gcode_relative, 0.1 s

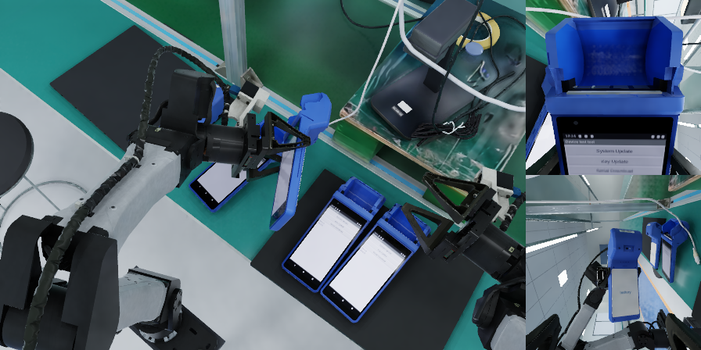R 351 2 229, 9 100 0, -2 0 -100, 93. L 310 197 203, 63 -72 -29, 13 -27 95, 81. Camera -9 7 811, 37 29 -88, 62 -79 0

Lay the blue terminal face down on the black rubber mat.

T1 G91 G1 X0.0 Y0.0 Z0.0 A0.0 B0.0 C0.0 S93.0
T2 G91 G1 X-1.3 Y-15.6 Z0.7 A-2.6 B-0.1 C-0.4 S65.4
